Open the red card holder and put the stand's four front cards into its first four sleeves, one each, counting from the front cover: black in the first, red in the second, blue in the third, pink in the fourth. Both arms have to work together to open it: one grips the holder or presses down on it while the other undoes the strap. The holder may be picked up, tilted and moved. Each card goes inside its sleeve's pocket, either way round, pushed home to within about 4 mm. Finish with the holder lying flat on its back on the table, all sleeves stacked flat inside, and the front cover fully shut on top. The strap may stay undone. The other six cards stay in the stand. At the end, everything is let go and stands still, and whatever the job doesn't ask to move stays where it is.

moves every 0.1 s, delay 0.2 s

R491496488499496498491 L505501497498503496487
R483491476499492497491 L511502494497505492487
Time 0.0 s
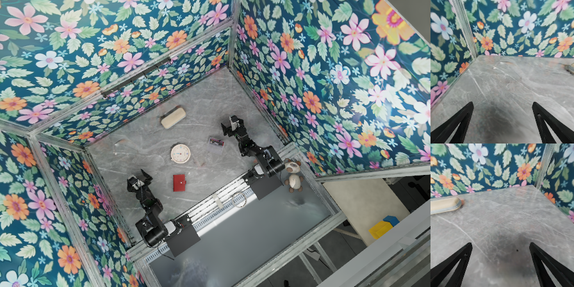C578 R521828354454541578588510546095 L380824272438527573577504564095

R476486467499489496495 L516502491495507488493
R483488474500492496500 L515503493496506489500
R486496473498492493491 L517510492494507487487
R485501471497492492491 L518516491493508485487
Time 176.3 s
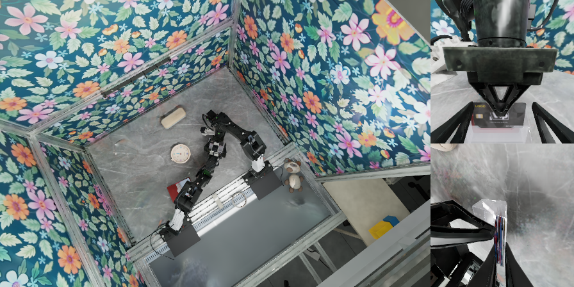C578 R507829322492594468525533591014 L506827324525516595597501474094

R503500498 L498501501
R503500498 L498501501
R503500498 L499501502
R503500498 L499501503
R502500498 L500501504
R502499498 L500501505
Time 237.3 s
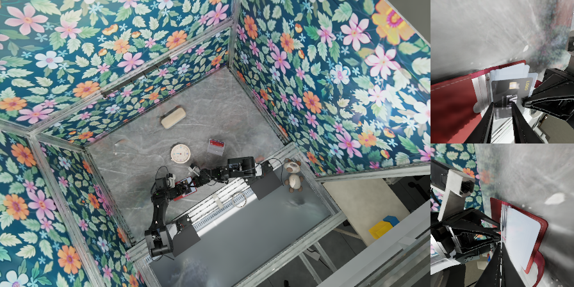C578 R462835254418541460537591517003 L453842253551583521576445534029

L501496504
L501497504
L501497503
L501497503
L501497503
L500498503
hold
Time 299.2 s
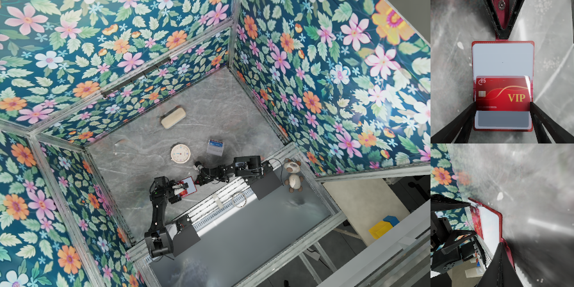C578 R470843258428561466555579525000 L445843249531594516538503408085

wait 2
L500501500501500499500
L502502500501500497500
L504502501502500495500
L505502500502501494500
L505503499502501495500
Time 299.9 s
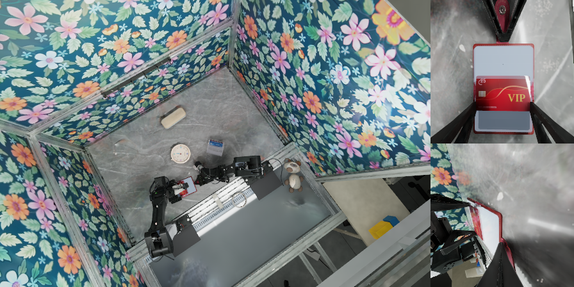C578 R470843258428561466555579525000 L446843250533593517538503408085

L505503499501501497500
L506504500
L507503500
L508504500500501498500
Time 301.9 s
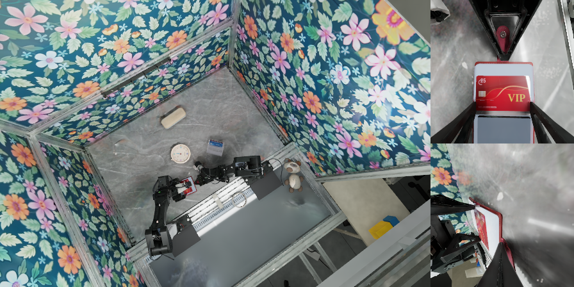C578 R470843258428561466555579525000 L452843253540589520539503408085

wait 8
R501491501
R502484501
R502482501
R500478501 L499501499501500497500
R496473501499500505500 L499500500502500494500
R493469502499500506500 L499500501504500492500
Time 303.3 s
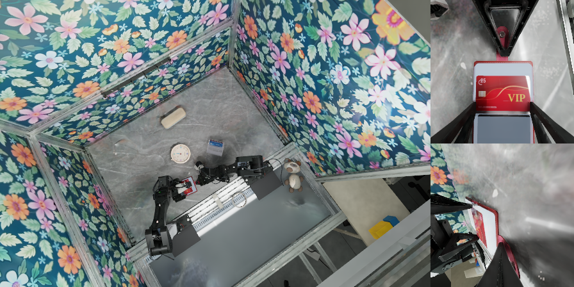C578 R472843258431564466559577525000 L452844252540589519538503408085

R490467502499500508500 L500498503505501492500
R485466500498500514514 L501498504506502490500
R479464498496500521508 L501498505507502488500
R477463497494501525509 L501498505510502482500
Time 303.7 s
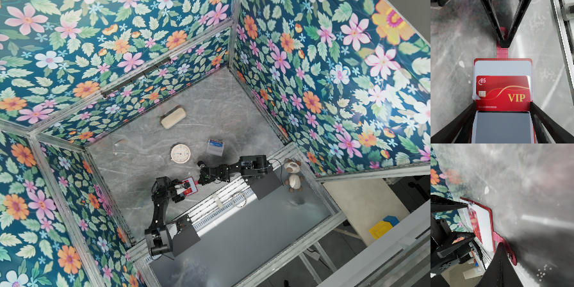C578 R475842259435568467564573525002 L452844251545587520539501408085

R476464497493501527500 L501498505512502479500
R473462496491501529510 L501498505514502476500
R473462496491501529507 L502497505515503475500
R476463497493501525500 L504494505513503482500
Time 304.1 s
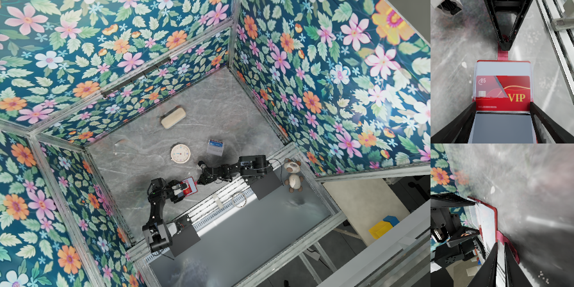C578 R475841258429561465556579522014 L451845251559577525541499409085

R479464498495501520500 L505494504510503489500
R481465498496501517500 L503494503507502496500
R482466498497501516500 L503494503505501496500
R482466498497500516500 L503495503505501496500
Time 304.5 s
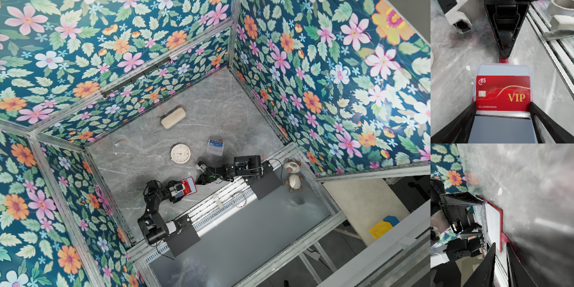C578 R473841258423552463549585518019 L451845251570565530540500408085

R482466499498500515500 L503495503504501496500
R483467499498500515500 L502496503503500497500
R484469498498500514500 L501496503503500498500
R485471499499500513500 L500497503
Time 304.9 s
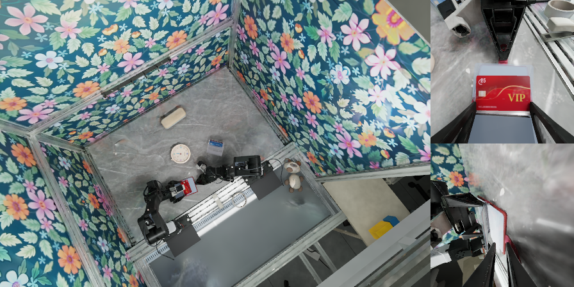C578 R473840258422550463547586517019 L452844252572563531539501408085

R488475499499500511500 L499499502
R490480499500500509500
R492484499500499507500
R495489500500499504500
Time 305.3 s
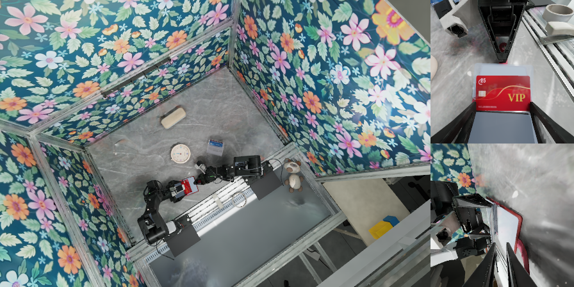C578 R471836258418544463541590515019 L452844252573561532538502408085

R498495500
hold
R501502500
R501503500
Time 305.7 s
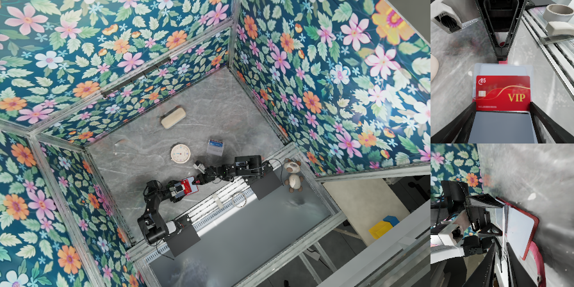C578 R469832258416539462536592515019 L452843252573561532539503408085

R501503500
R501503500
R501503500
R501503500
R501503500
R501503500
R501502500
hold
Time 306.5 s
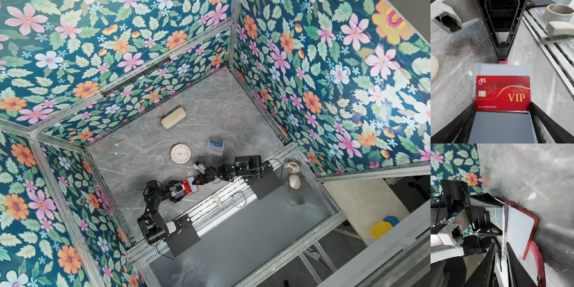C578 R469832258416540462536592516019 L452843252573561532539503408085

hold
R496503499
R494505498
R493506498
R494510498
R494510497
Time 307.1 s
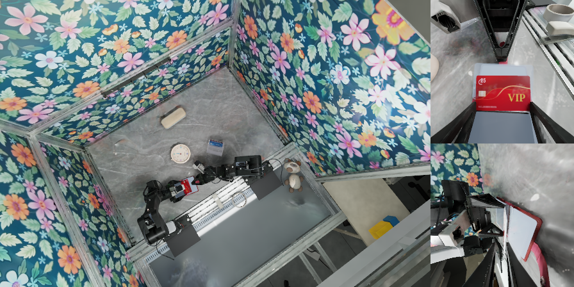C578 R468832258416539462536592516019 L452844252573561532539503408085

R494507497
R492506497
R492506497
R493506497
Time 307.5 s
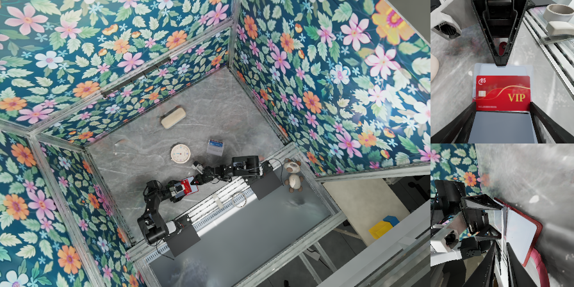C578 R467834257417541462537591516019 L452844252573561532539503408085

R495505498
R497504499
R498503500
R498504500
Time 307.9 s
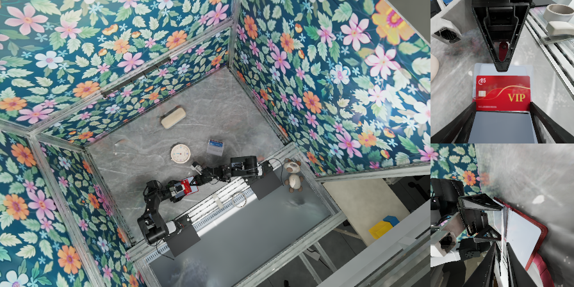C578 R465834256417541461537591516019 L452844252573561532539503408085

R498504500
R499503500
hold
hold
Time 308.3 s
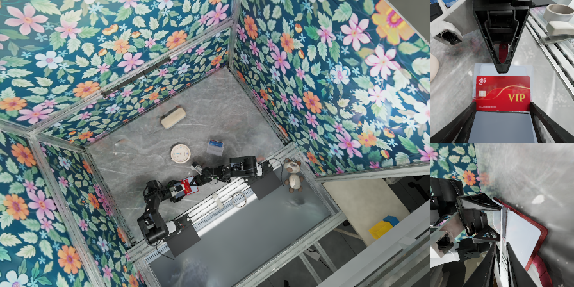C578 R465835256417541461537591516019 L452844252573561532539503408085

hold
hold
hold
hold
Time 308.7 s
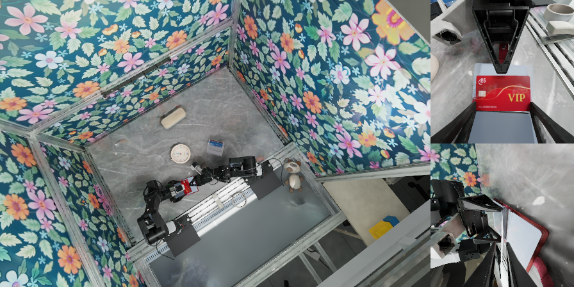C578 R465835256416540462537592516019 L452844252573561532539503408085

R501501500500500499495
R501501500500500499495
R501501500500500499494
R501501500500500499495
R501501500500500499495
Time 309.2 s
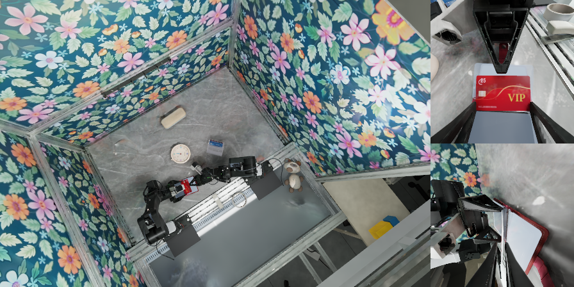C578 R465835256416540462537592515014 L452844252572561532539503408085

R501501500500500499495
R500501500500500499495
R500501500500500499495
hold
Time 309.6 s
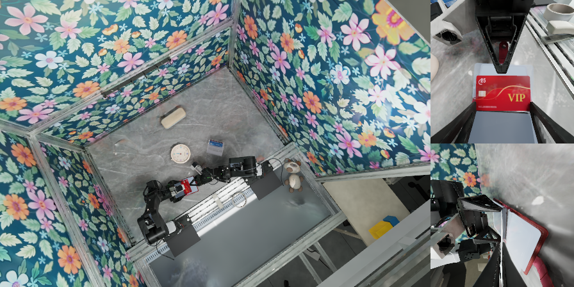C578 R465835256417540462537592515003 L452844252572561532539503408085

hold
hold
R500500500501500500507
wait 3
L501499500500500500514
L501499500500500500511
L501499500500500500508
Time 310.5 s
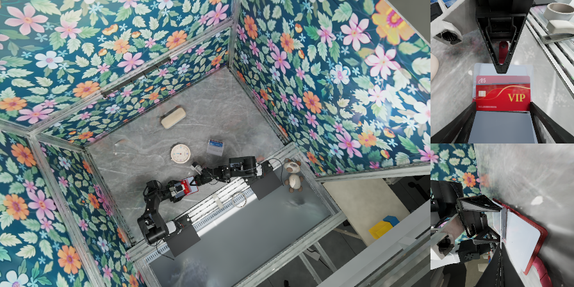C578 R465835256417541462538591515002 L452844252572561532539503408086

hold
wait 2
L494489497
L487479494
L489480495489490498495
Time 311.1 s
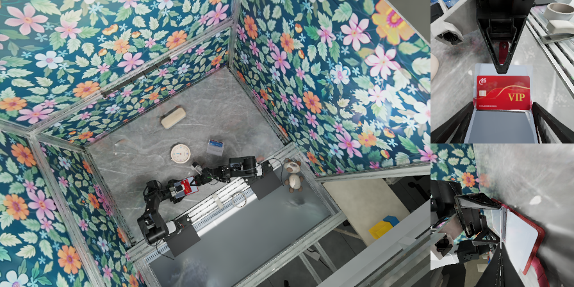C578 R465836256417541463538591516002 L452844252572561532539503408095

L496487495478480495495
L504497493468472492492
L505502493462467490492
L504505494460463490492
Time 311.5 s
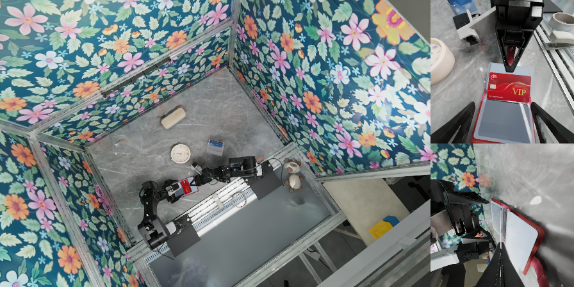C578 R465836256417541463538591516002 L448838253569563536549496413089

L501505497459461491492
L501505498459460492492
L500505499459460492492
L499505500460460492492
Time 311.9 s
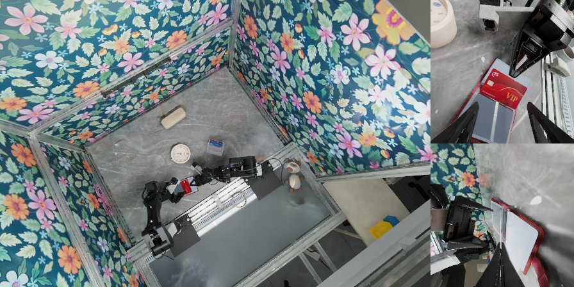C578 R465836256417541463538591516002 L450837252564569534571463441077

L497505501460459493492
L497502502461459494492
L496500503461460494492
L497505503472470497492
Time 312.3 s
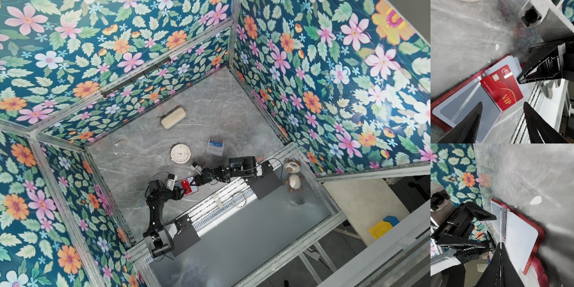C578 R465836256417541463538591516002 L451839252559576527580441488066

L497512502482481499492
L499518500490490500492
L498520501495495501492
L498516500498497502492
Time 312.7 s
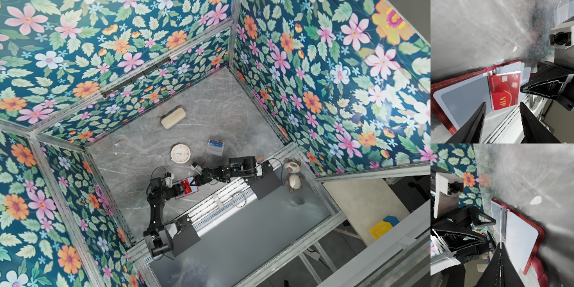C578 R465836256417541463538591516002 L451839253557579522575439525054

L498511500499499502492
L499510498499499503492
L499509498499500503492
L499508498499500502492
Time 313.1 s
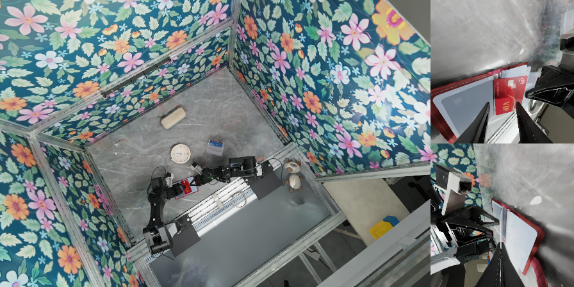C578 R465836256417541463538591516002 L451842254556579523574439529042

L498507498499500502492
L498506498499500502494
L498505498
L499504498
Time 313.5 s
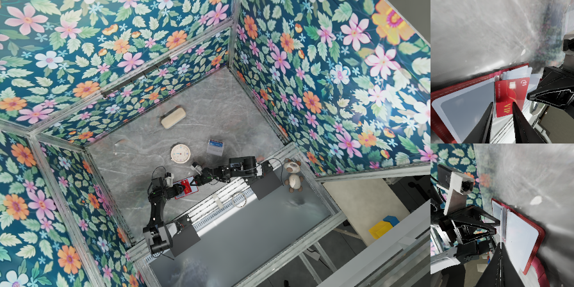C578 R465836256417541463538591516002 L451843254556580523574440529030

L499503497
L499503497
L499503497
L499503498
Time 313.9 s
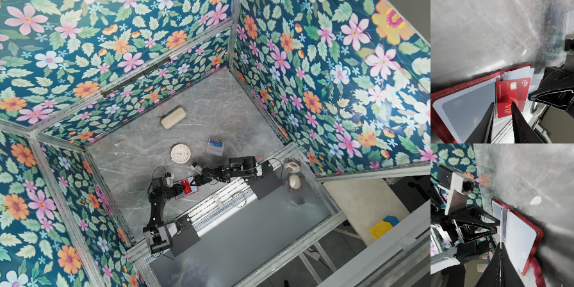C578 R465836256417541463538591516002 L451843254555580523574440529028

L499502498
L500502498
L500502498
L500502498
L499501498
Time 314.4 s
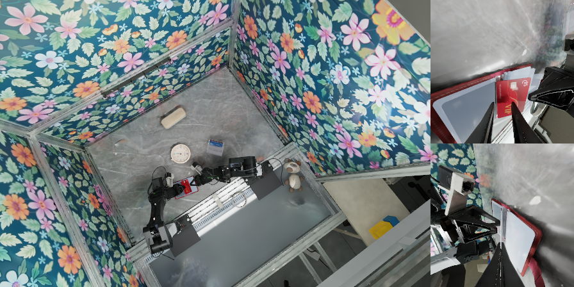C578 R465836256417541463538591516002 L451843254555580523575440529028

L499501499
hold
hold
hold
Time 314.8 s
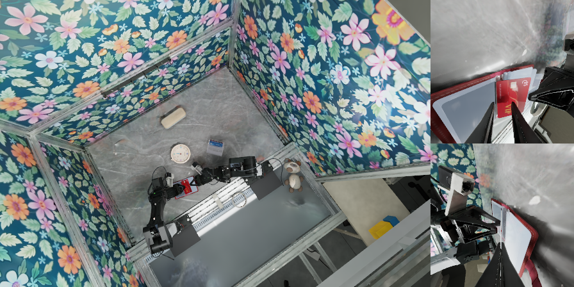C578 R465836256417541463538591515002 L451843254555580523575440529028

L499501498
hold
L500502499
L501502499
L502502500
L503503500
L505501501
L506500501
L508499502
L509497502
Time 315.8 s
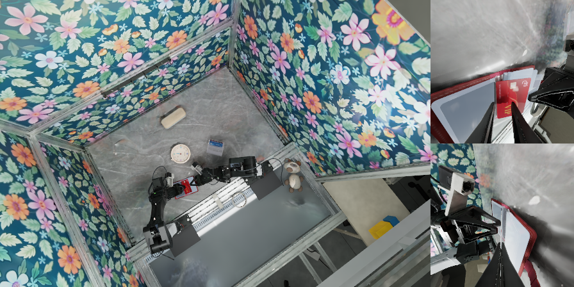C578 R465836256417541463538591515002 L451843254555580523575441530028

L507497502
L504496502
L503496502
L503495502
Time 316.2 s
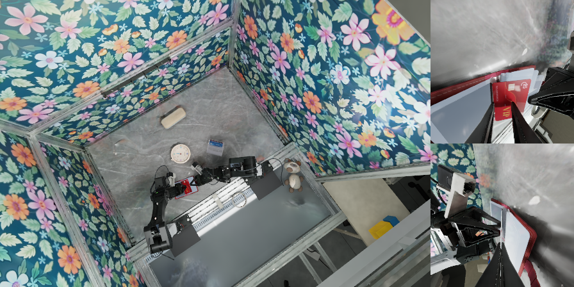C578 R465836256417541463538591515002 L453844254553582521576442530028

L503495502
L503496502
L503496502
L502496501
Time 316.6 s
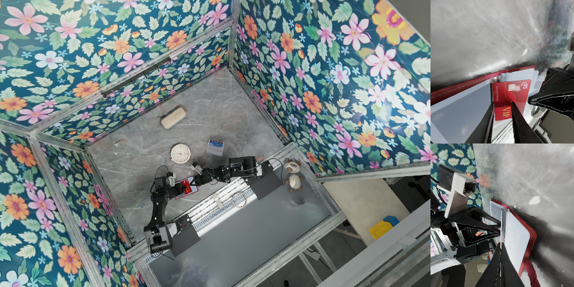C578 R465836256417541463538591516002 L453844255553582521576442530028

L502496501
L502497501
L502497502
L502497502
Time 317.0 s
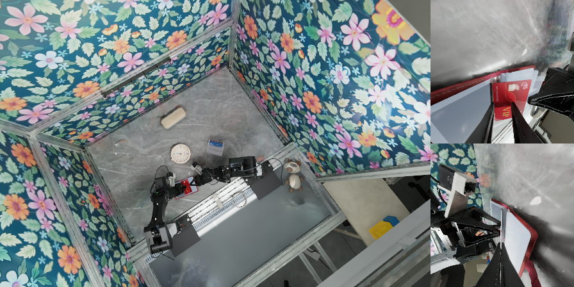C578 R465836256417541463538591516002 L453844254553582522576442531028

L502497502
L502497502
L502497501
L502497502
L501498501
L501498501
L501498501
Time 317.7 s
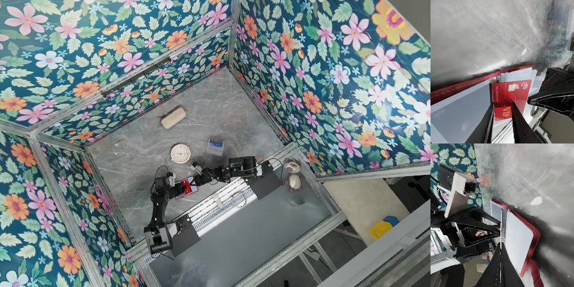C578 R465836256417541463537591517002 L453844255553582522576442530028

L501498501
L501498501
L500498501
hold
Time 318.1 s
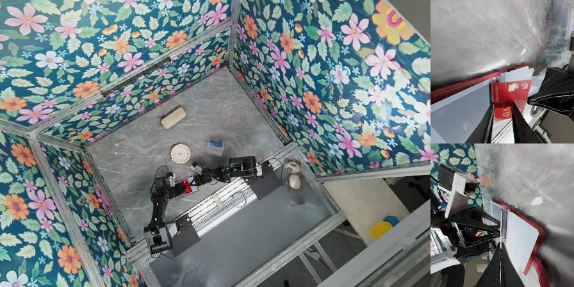C578 R465835256417541463537591516002 L453844255554581522576442530028

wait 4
L501498502
L502498502
L503497503
L504496503
L504496504
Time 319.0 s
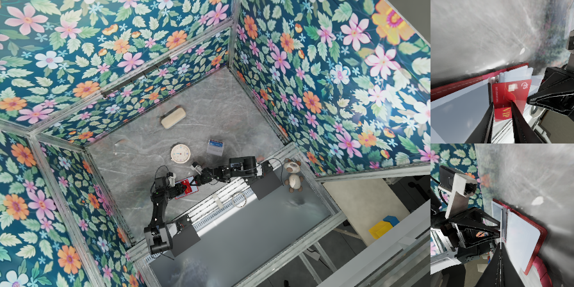C578 R465835256416540463537591516002 L453843254554581522575441530028

L504496504
L504496505
L504496505
L503496506
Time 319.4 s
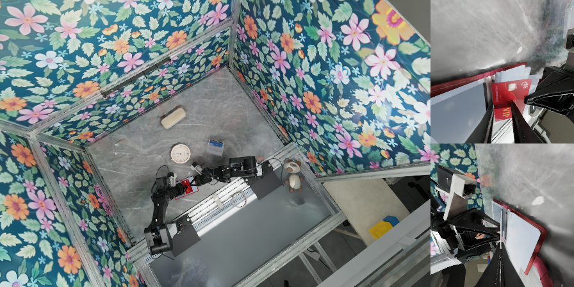C578 R465835256416540463537592516002 L455843254555581522575441530028

L503496506
L501496506
L500496507
L499497507
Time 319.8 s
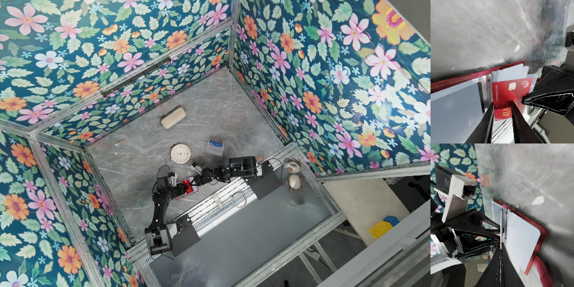C578 R465835256417540462537592516002 L456842254555581521575441530028

L499497507
L499497507
L499497507
L498497506
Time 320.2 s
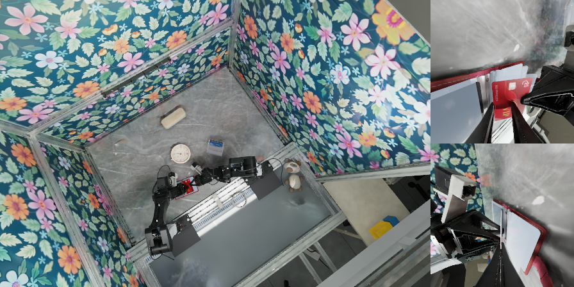C578 R465835256417540462537592516002 L456842254555581521575441531028

L498498505
L498499504
R501502500 L499499503
R501502500 L499499503
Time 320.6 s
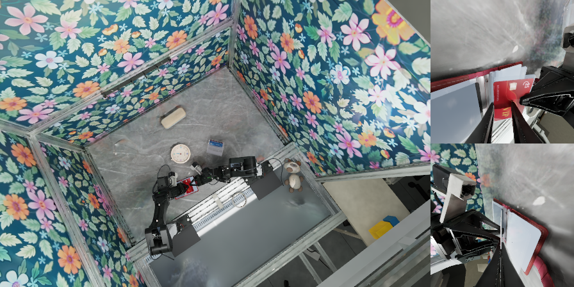C578 R464835256416540463537592516002 L456842255555581521575441531028

R501502500 L499499503
R501502500 L499499503
R501502500 L499500502
R501502500
R502502500
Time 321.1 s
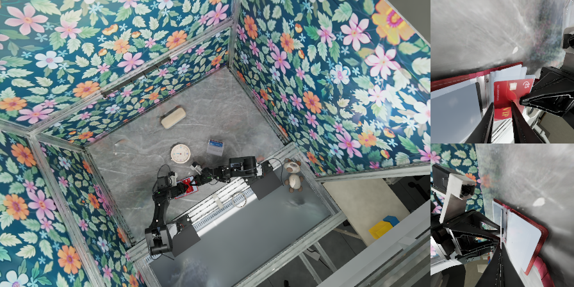C578 R464835256416540463537592516002 L456842255554581521575442531028

R501502499
R501502499
R501502500 L497493500
R501502500 L495487499
R501502499 L486481494
R502503499 L477476489
R499500498499500500514 L470481480500502495495
R496495498499500502513 L469491468497504490495
R495494498499500502508 L481500466495506489500
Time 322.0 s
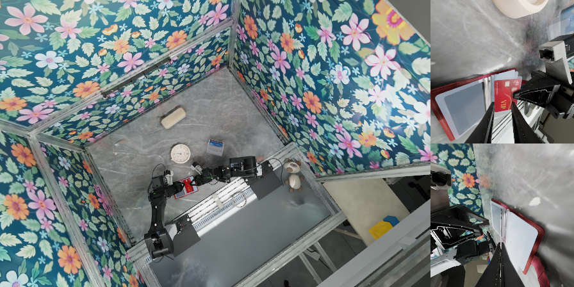C578 R465836257417542463539591516004 L449834259552580529575441529027

R492490496501500499514 L485500465496508486492
R489487495502500495514 L485496467499509485495
R490485495502500496508 L488494471500507486500
R489482496504500493513 L487493471501507485493
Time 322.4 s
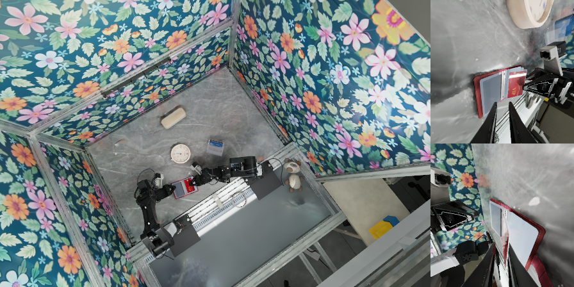C578 R464836256418544463540590516024 L437833254557577530571436529019

R489486496505500488512 L488490470501508482492
R491491497506500488507 L492491473500507483495
R489490496504501492500 L503492478499506486500
R491494495503501494500 L518492481498507488500
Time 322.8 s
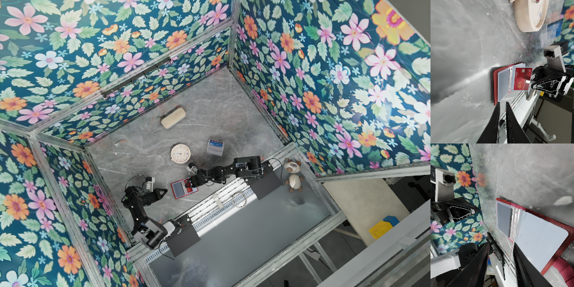C578 R459830254421550463546587518040 L425832249563571533566429526011

R485495493502501496500 L522492484496505489500
R477492491 L519494487495503490500
R473498491 L517495488495502490500
R476507491 L517495488495501490500
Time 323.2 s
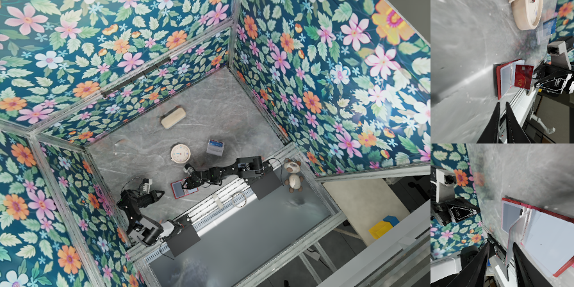C578 R455826252424554464550584521040 L423831247566568533565427521011

R481511493 L516496489495501491500
R486509495 L513497491495500492500
R487505496 L511498492495500493500
R487504496 L507499495497500495500
